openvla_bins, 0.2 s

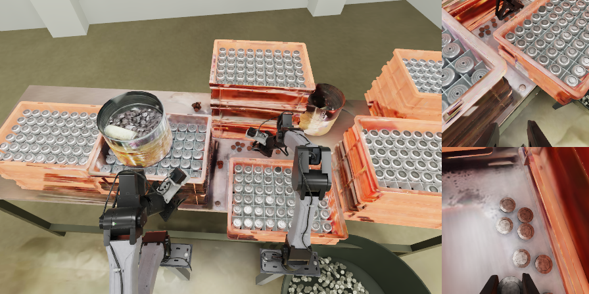R 152 -2 1093, -60 15 78, 31 -86 41, 23. L -118 144 737, 57 -7 82, 66 64 -40, 26. Camera 969, 1 -55 -83

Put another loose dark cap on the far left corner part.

115 120 91 142 130 122 34 128 128 128 128 128 128 73
